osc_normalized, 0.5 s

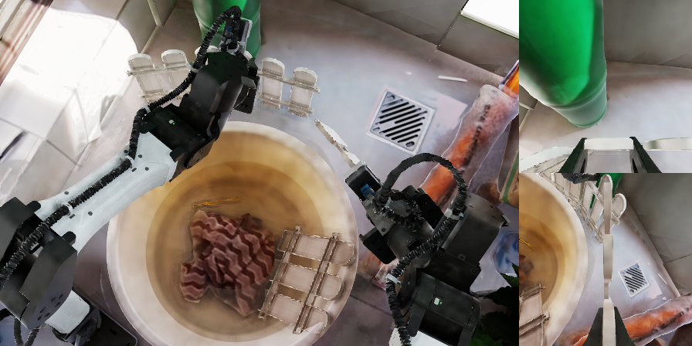R 428 -54 246, 43 63 -65, 90 -26 34, 7. L 501 246 174, 79 26 -55, 31 -95 0, 38. Camera 198 -18 1016, 19 14 -97, 59 -81 0

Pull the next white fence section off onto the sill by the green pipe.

[0.001, 0.002, -0.002, -0.002, -0.004, 0.003, 1.00, -0.068, -0.005, 0.104, 0.004, 0.006, 0.018, -0.13]
